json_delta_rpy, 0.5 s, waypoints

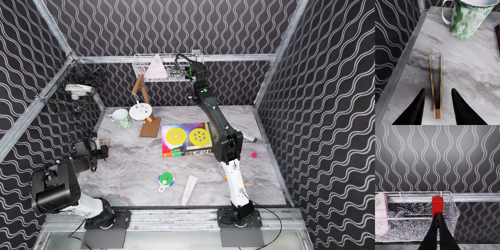R 637 -110 425, 100 0 4, 0 -100 -1, 4. L 352 426 61, 72 13 -68, 18 -98 0, 45. Camera -126 -70 867, 63 0 -78, -1 -100 -1

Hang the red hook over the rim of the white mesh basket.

{"right": {"position": {"x": 2.0, "y": 0.1, "z": -15.6}, "rotation": {"roll": -1.2, "pitch": 3.2, "yaw": 0.0}, "grip": 0.00}, "left": {"position": {"x": 0.0, "y": -0.1, "z": 0.0}}}
